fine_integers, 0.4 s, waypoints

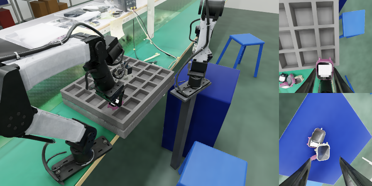R 130 -569 -9, 3 -29 -96, -55 -80 22, 67. L 43 139 135, -2 -26 -97, -98 -17 6, 41. Camera -402 403 581, 59 -51 -62, -65 -76 0
13030,-56909,-858,27472,-8212,1671,6651,4276,13881,13462,22407,-18733,2251,4115

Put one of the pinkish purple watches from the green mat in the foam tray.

12922,-56945,-894,27449,-8195,1609,6616,2787,12761,11240,23531,-18183,2992,3470
